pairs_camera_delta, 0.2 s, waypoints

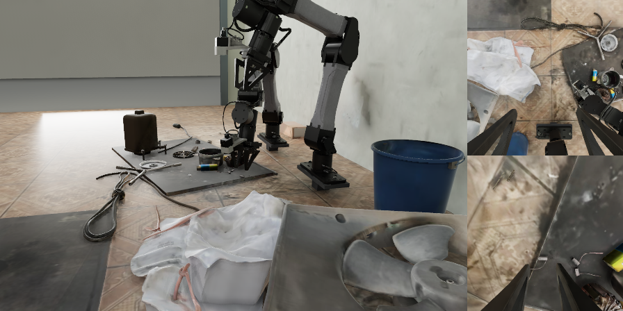R 27 34 1236, -15 99 8, -77 -17 61, 42. L 24 -192 971, -41 90 15, -22 -26 94, 92. Camera 410, 0 -96 -27

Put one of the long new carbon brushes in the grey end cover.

R: position x=+4 y=+9 z=+6 rotation rx=+0.1 ry=+1.5 rz=-0.1 grip=+1
